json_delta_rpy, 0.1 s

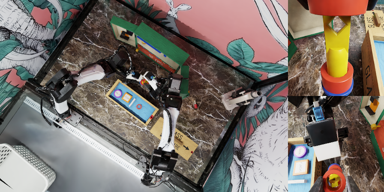R 378 -25 193, 6 81 -58, 99 -12 -7, 29. L 376 17 99, 8 -90 -43, -100 -10 1, 15. Camera 203 -116 1229, 10 7 -99, 53 -85 0

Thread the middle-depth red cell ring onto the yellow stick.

{"right": {"position": {"x": 0.0, "y": 0.8, "z": -2.1}, "grip": 0.27}, "left": {"grip": 0.00}}
